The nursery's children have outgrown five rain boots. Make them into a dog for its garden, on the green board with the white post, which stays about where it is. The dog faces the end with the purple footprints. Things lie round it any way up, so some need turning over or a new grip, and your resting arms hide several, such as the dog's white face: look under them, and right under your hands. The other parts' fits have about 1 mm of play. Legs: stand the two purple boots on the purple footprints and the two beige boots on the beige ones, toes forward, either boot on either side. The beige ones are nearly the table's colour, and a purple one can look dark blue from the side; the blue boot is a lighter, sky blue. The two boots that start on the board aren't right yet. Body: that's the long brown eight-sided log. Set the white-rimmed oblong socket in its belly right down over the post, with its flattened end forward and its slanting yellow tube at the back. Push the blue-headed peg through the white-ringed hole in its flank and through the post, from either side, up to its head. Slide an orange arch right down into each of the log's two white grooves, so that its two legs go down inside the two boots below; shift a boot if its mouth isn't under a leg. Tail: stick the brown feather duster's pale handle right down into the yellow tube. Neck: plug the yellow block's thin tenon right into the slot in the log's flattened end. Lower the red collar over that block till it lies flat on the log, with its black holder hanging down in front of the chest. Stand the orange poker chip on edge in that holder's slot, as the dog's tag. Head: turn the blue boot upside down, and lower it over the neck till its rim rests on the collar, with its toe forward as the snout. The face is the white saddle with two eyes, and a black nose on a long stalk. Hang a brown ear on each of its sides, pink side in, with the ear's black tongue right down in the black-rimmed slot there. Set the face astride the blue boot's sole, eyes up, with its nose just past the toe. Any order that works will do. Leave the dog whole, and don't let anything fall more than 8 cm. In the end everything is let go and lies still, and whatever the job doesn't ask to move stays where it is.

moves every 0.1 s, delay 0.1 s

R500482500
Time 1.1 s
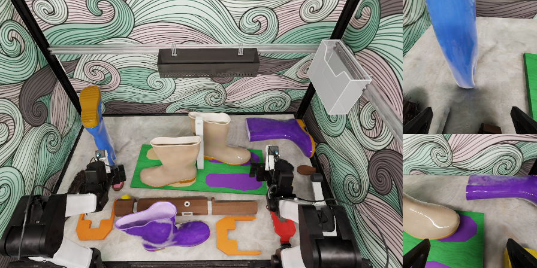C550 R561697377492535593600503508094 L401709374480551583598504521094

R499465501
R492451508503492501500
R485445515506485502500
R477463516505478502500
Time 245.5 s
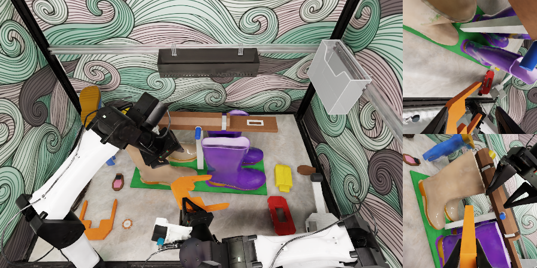C550 R487654315460516590535411531014 L479646346545585526576448539057

R513433519502507515490 L500448540526501487500
R512441517502506513490 L501454534523501489500
R511450515502504512490 L502460528520501490500
R506463509501502508490 L503469522516501492500
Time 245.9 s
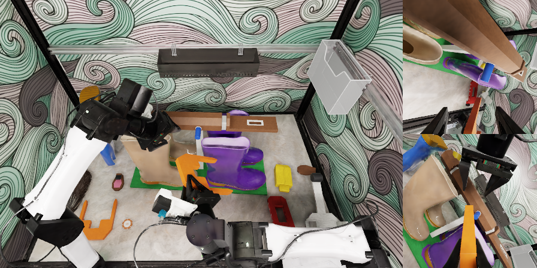C550 R491635322467508594552419525014 L478634356553574542570434528057

R506463512501502509490 L503476516512501494500
R507460516501502511490 L503480511510501495500
R509456522501503513490 L503482509509501496500
R503466515501500511490 L502484509508501496500
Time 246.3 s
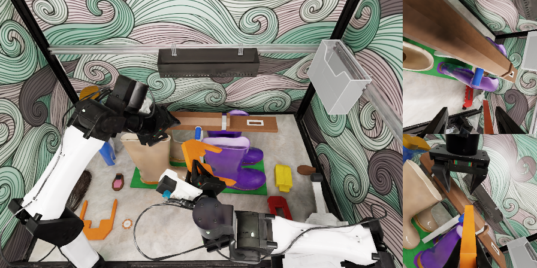C550 R495625328474504597562424520014 L478631359555570545568431524057

R500468516502499512490 L502485509508501497500
R498469519502499513490 L501486508507500497500
R501462526503500516490 L501489505505500498500
R499465518503498515490 L501494503503500498500
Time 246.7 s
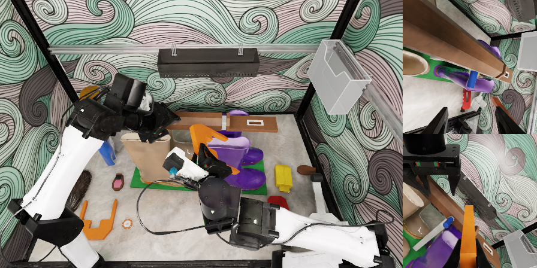C550 R499618335482502598569429514014 L479629361557567548567428521057

R500464518504497517490 L500497501
R500465521504497518490
R503461529505498519490 L499502499
R499468519504496516490 L499504499
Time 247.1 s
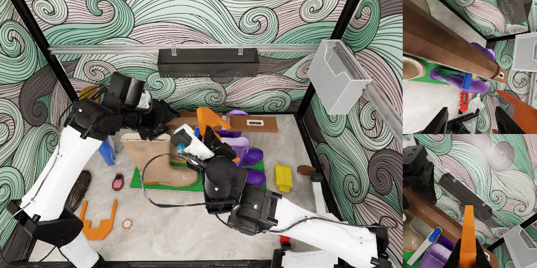C550 R503610344489498599578438508014 L479627362558564551565426518057

R499471520505496517490 L499505499
R500474525505496519490 L500505499
R502474531505498520490 L500504499
R505478534504498522490
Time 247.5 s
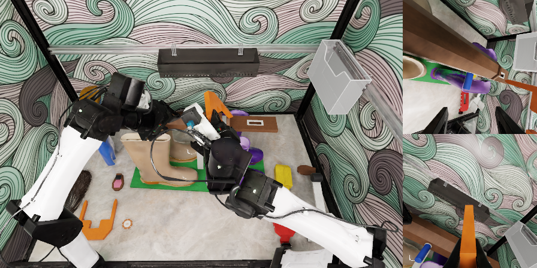C550 R507605353495495600586449502014 L479627361558564550565427519057

R505481534504497523490
R503484529504497522490
R503494528502497522490
R502503527501497523490
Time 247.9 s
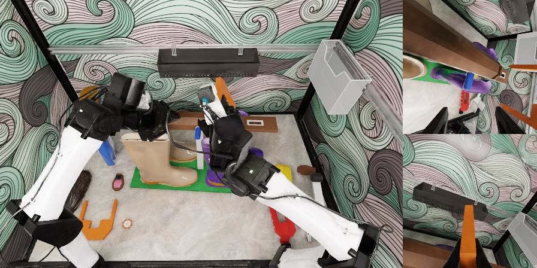C550 R513604364503495600593464495014 L479628361558565550565427519057

R502504523501497521490
R501512521499497521490
R499518518497496520490
R498521515496496517490
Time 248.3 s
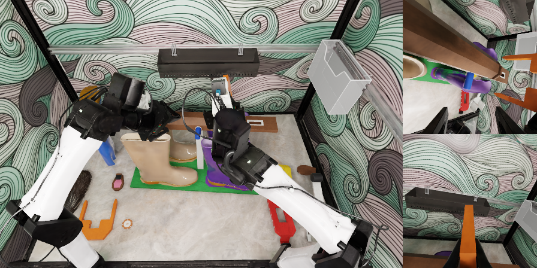C550 R517608372509497600598483491014 L479628361558565550565427519057

R495526512496496512490
R491526508497495508490
R490524506498495506490
R491514505500495505490
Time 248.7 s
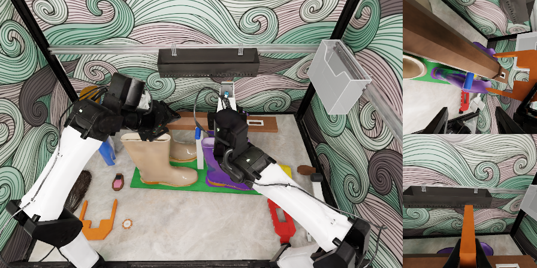C550 R519616375511503599599492489014 L479628361558565550565427519057

R492506503502495505490
R492501502503494505490
R492501502503494504490
R493500501503494504490
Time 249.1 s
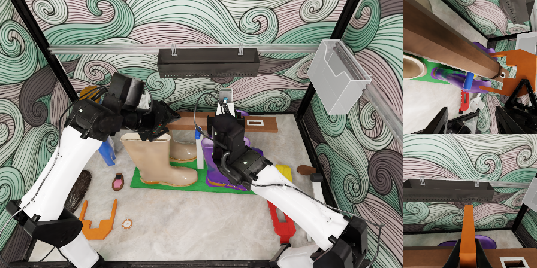C550 R519622375511506599599493489014 L479628361558565550565427519057

R493499500504495504490
R493498500504495504490
R494494499504495505490
R494490499504495505490
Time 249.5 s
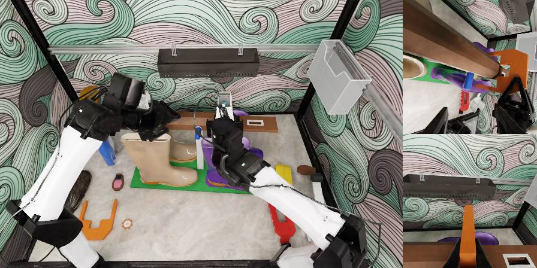C550 R519626376511506599599492490014 L479628361558565550565427519057

R494488498505495505490
R495488498504495504490
R495489498504495504490
R495488498504495504490
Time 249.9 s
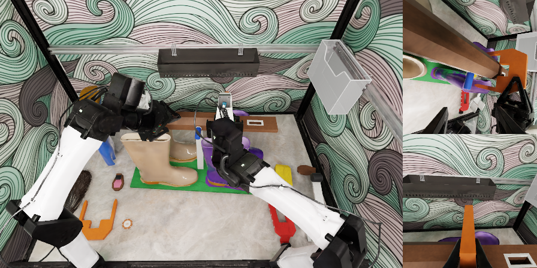C550 R518626376511506599599493490014 L479628361558565550565427519057

R495489498504496503490
R497492499503497502490
R498496500
hold
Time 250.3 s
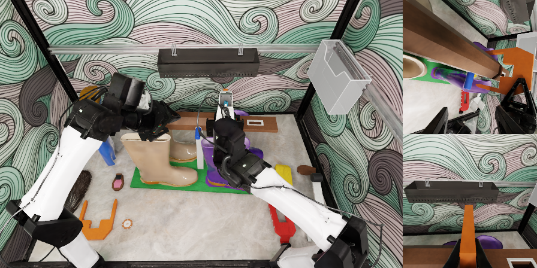C550 R517623375507503600600497493014 L479628361558565550566427519057

hold
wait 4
R501503500
R502505500
R502506500
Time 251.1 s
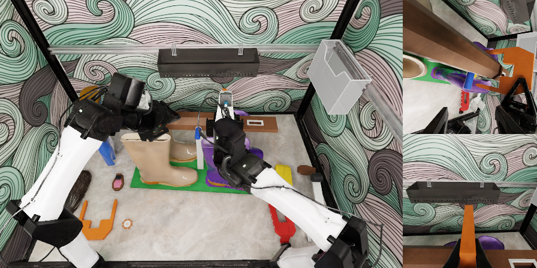C550 R517623376506503600600497494014 L479628361558565550566427519057

R502503500
R501501499
R501500499
R501501499
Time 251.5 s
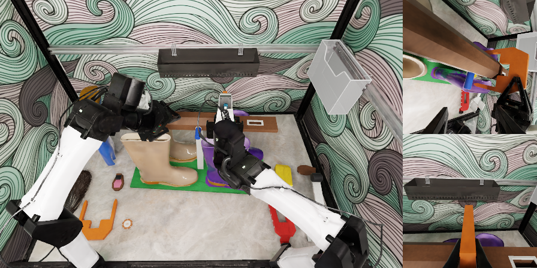C550 R518626376507504600600496493014 L479628361558565550566427519057

R500501499
R500503499
R500505499
R501507499
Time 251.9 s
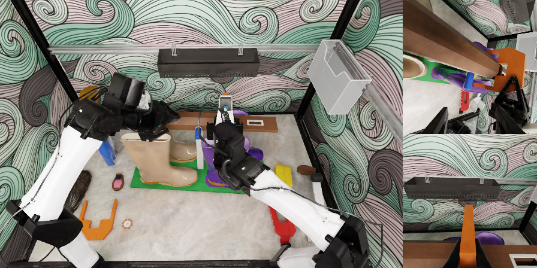C550 R518628376507504600600496493014 L479628361558565550566427519057

R500507499
R500506499
R501505499
R501505499
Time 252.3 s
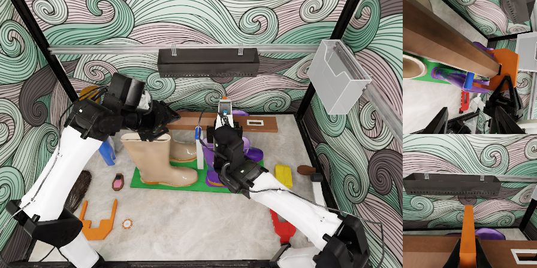C550 R518631376507504600600496494014 L479628361558565550566427519057

R501505499
R501505499
R500505500
R500505500
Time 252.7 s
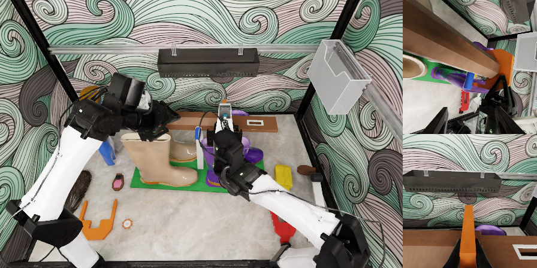C550 R518635375506504600600496494014 L479628361558565550566427519057

R501505500
R500503500
R500503500
R500505500
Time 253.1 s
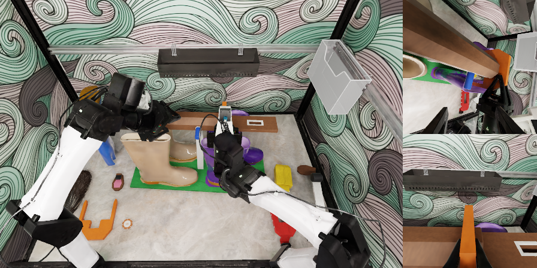C550 R518637375506503600600497494014 L479628361558565550566427519057

R500506500
R500505500
R500505500
R500505500
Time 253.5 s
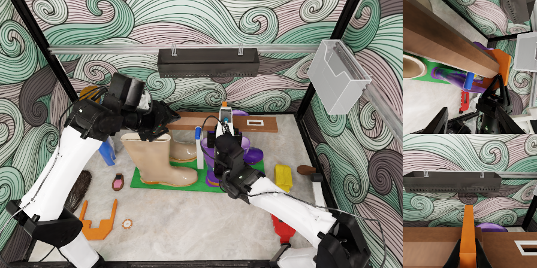C550 R518637375506502600600499494014 L479628361558565550566427519057

R500505500
R500505500
R500505500
R500505500
R500505500
R500505500
R500505500
R500505500
R500504500
R500504500
R499503500
R499503500
R499503500
R499503500
R499503500
R499503500
R499503500
R499503500
R500503501
R500503501499500499514
R500503500499500499514
R500502500499500500512
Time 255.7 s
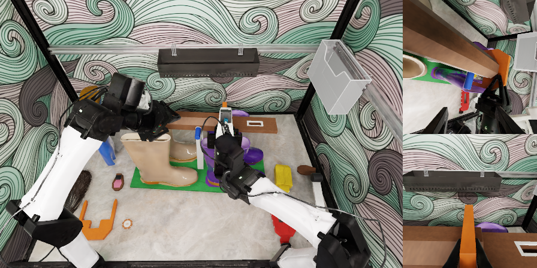C550 R518638375507502600600497493020 L479628361558565550566427519057

hold
R499498501
R499498501
R499498501
R499498501
R499498500
R499498500
R499498500
R499498501
R499498501
hold
R499498500
R499498487 L489509496496496502500
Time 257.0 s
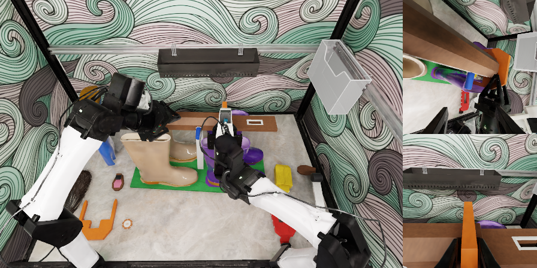C550 R518638375507503600600497493026 L479628361558565550566427519057

R498498473 L477518492492492503500
R499498472 L476517492492492503500
R503493470 L472517490492490502500
R506490471502502502500 L470519489491489502500
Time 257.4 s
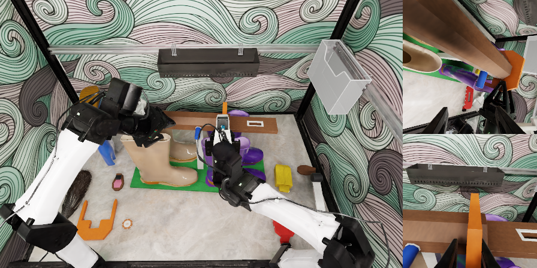C550 R516640370504504600600496496026 L474633359554570547566430528057

R506492467501503502500 L466526488489487503500
R507493475501503501500 L475517493493490502500
R508494485501503501500 L475519492493490503500
R509496494501504501500 L473522490492489503500
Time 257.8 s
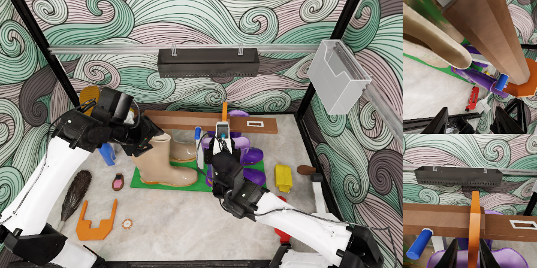C550 R515638362503504600600496497026 L465639355548575546564435541057

R508497496501503501500 L467528488490487503500
R507495496501503501500 L473520490492489503500
R507495496 L474520489492489503500
R506495496 L473523488492489503500
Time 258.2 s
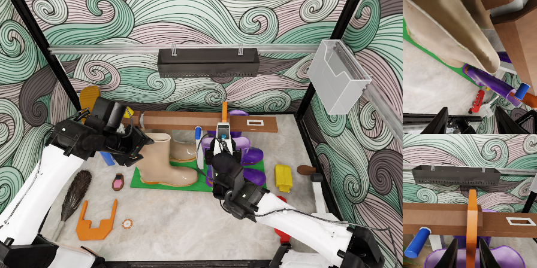C550 R516639362505504600600496495026 L457646351541580543561440553057

R504495496 L467530485490488504500
R502497498 L473522489492490503500
L474521488492490503500
L473525487492489503500
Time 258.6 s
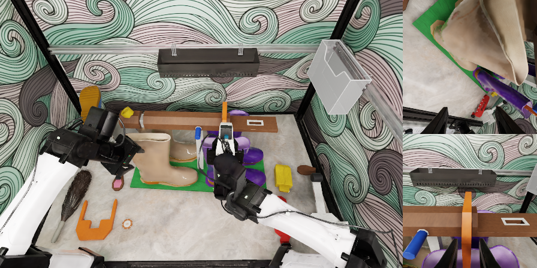C550 R518637361507503600600497493026 L448654347535585540556447563057

L469531483490488504500
L475523487492490503500
L476522487492490503500
L474525486492490503500
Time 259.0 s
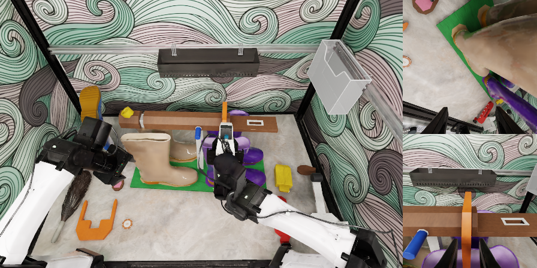C550 R518637361507503600600497493026 L440662342529588537550453573057

L469531482490488504500
L475523486492491503500
L476523485492491503500
L475526483491490504500
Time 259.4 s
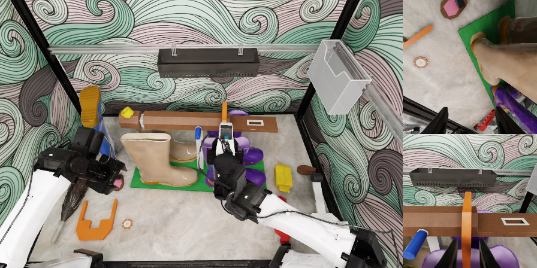C550 R518637361507503600600497493026 L432670338524592533542460581057

L471531479490488504500
L477523484492491504500
L477523484492491504500
L475525483491490504500
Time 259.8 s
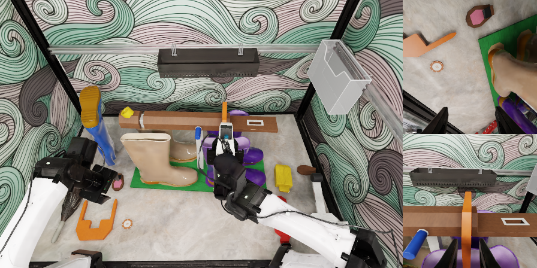C550 R518637361507503600600497493026 L425678333518594528534467588057

L471532478489488504500
L477524483492491504500
L478523483492492504500
L477524482492492504500
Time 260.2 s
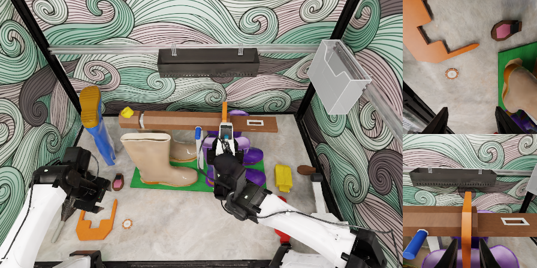C550 R518637361507503600600497493026 L418686327513597521524476594057

L472530478490490505500
L478524482492493504500
L479523482492493505500
L478524482492492505500
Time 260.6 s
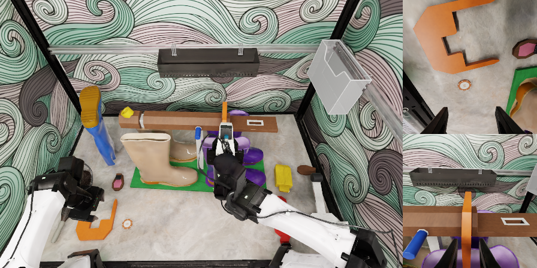C550 R518637361507503600600497493026 L411694321509598515514484598057

L477526479491491505500
L479523480491493504500
L483518483493495504500
L486515485494496504500
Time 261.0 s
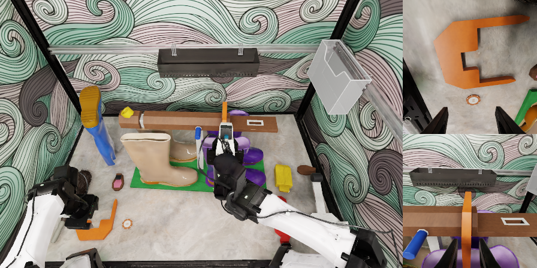C550 R518637361507503600600497493026 L405702316505599509504491600057

L488513486494497504500
L490510487495497503500
L491508489495497503500
L492508489495498502500
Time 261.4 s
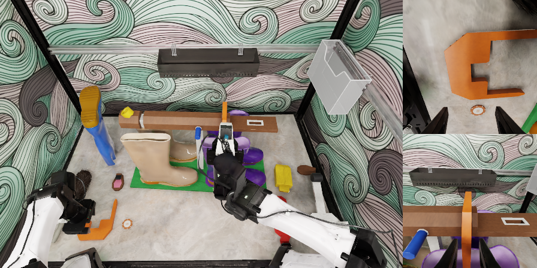C550 R518637361507503600600497493026 L402706313503600506499494600057

L493508489495498502500
L493508488495498502500
L494507488494498502500
L495505490495499501500
